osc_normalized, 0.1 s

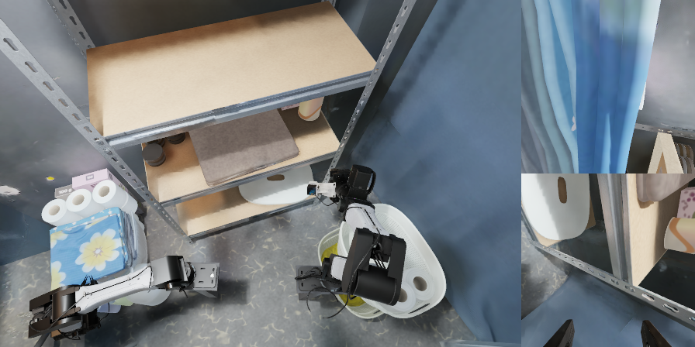R 332 -259 680, 75 11 -66, 65 9 75, 55. L 13 659 402, 90 36 -23, 20 11 97, 10. Camera -123 -11 1549, 47 1 -88, 3 -100 0

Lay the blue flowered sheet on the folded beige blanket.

[0.000, 0.000, 0.000, 0.000, 0.000, 0.000, -0.19, 0.012, 0.007, 0.075, 0.000, 0.000, 0.000, 1.00]
